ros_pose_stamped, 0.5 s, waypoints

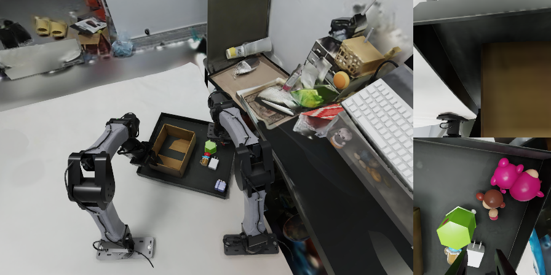R 403 -134 91, 9 -2 -100, -14 -99 1, 32. L 309 138 75, -15 -46 -87, 93 -37 3, 4. Camera -85 -50 945, 51 -3 -86, -3 -100 2
right_pose: {position: {x: 0.4030, y: -0.1345, z: 0.0913}, orientation: {x: 0.997, y: -0.068, z: 0.047, w: 0.008}}
right_gripper: {position: 0.0323}
left_pose: {position: {x: 0.3092, y: 0.1384, z: 0.0751}, orientation: {x: 0.802, y: 0.541, z: -0.199, w: 0.153}}
left_gripper: {position: 0.0035}

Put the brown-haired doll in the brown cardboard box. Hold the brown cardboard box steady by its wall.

right_pose: {position: {x: 0.4204, y: -0.1597, z: 0.0599}, orientation: {x: 0.998, y: -0.024, z: 0.064, w: 0.007}}
right_gripper: {position: 0.0330}
left_gripper: {position: 0.0000}
